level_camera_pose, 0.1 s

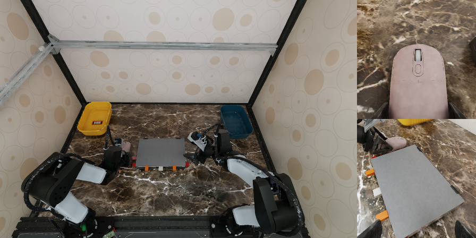R 68 738 435, -79 48 39, 45 1 89, 81. L -283 854 468, -1 63 78, 100 0 1, 60. Camera 875, 2 76 65, 100 -2 0
R517685359421548539545501589081 L429714367499563578600500501060

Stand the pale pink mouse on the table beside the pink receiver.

R517685359421548539545502589082 L429714367499564577600500501052
